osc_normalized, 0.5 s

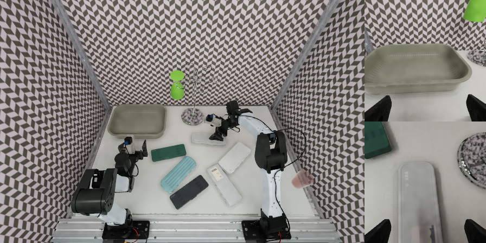R 482 -113 75, 15 62 -77, 98 -18 4, 93. L 381 303 121, 99 -6 -13, -6 -100 2, 93. Camera -117 57 897, 63 0 -77, 0 -100 0

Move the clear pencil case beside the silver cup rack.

[0.014, 0.026, -0.051, -0.018, 0.013, 0.038, -1.00, 0.000, 0.000, 0.000, 0.000, 0.000, 0.000, -1.00]
